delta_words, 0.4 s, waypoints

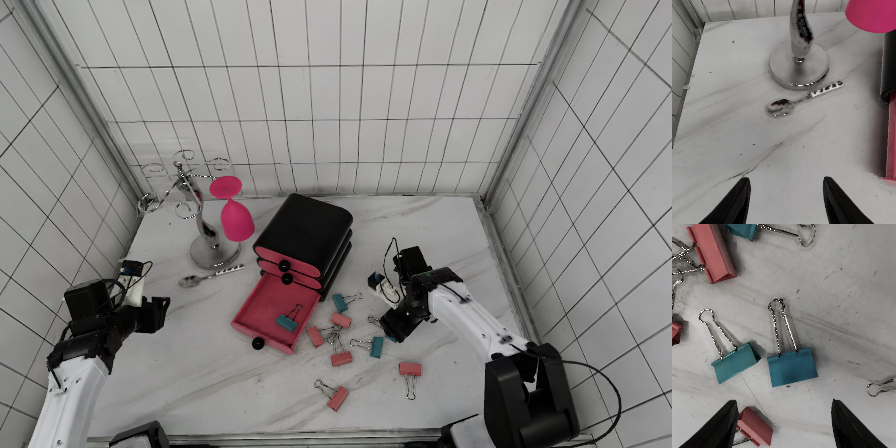R 146 820 388, -16 97 16, 71 0 71, 67. L -412 745 403, 6 65 75, 100 0 -7, 54. Camera 901, 0 76 65, 100 0 0

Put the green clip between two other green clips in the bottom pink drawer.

R right 9 down 26 away 6 tipnear 1 ccw 16 tipleft 2 open 1 L right 1 down 1 near 1 tipaway 0 open 1
